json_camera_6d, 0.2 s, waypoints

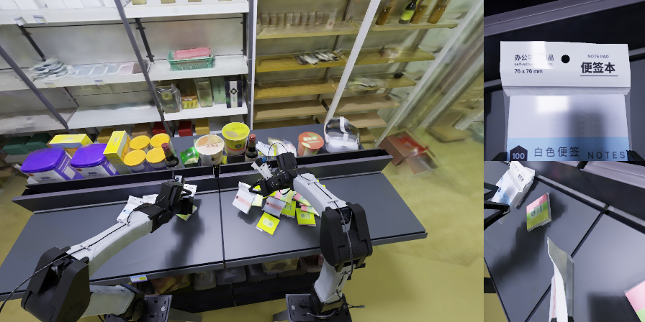R 41 119 808, -82 28 50, 49 -10 86, 5. L -253 171 828, 0 1 100, 100 8 0, 76. Camera 854, -1 -65 -76
{"right": {"position": [0.041, 0.119, 0.808], "rotation": [-0.297, -0.953, 0.058, 0.495, -0.101, 0.863], "gripper": 0.005}, "left": {"position": [-0.253, 0.171, 0.828], "rotation": [0.078, -0.997, 0.008, 0.997, 0.078, -0.005], "gripper": 0.076}}

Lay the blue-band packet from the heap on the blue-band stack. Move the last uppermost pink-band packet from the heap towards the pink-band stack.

{"right": {"position": [0.003, 0.128, 0.791], "rotation": [-0.329, -0.943, 0.047, 0.466, -0.118, 0.877], "gripper": 0.000}, "left": {"position": [-0.286, 0.170, 0.816], "rotation": [0.092, -0.996, -0.010, 0.995, 0.092, -0.044], "gripper": 0.035}}
